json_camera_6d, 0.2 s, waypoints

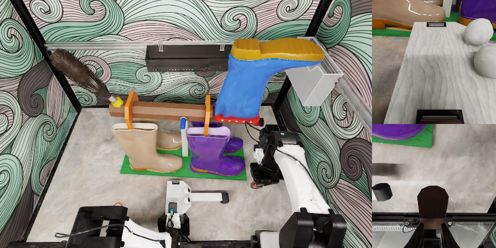R 272 213 763, 2 68 73, 100 -3 0, 22. L -43 350 827, 1 -35 94, 100 -1 -2, 67. Camera 888, -1 -64 -77
{"right": {"position": [0.272, 0.213, 0.763], "rotation": [-0.025, -0.729, 0.684, 0.999, -0.035, 0.000], "gripper": 0.022}, "left": {"position": [-0.043, 0.350, 0.827], "rotation": [-0.013, -0.937, -0.349, 1.000, -0.008, -0.017], "gripper": 0.067}}

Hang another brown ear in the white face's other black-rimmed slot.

{"right": {"position": [0.219, 0.220, 0.734], "rotation": [0.010, -0.725, 0.688, 1.000, 0.002, -0.012], "gripper": 0.017}, "left": {"position": [-0.044, 0.351, 0.827], "rotation": [-0.017, -0.939, -0.344, 1.000, -0.014, -0.013], "gripper": 0.027}}
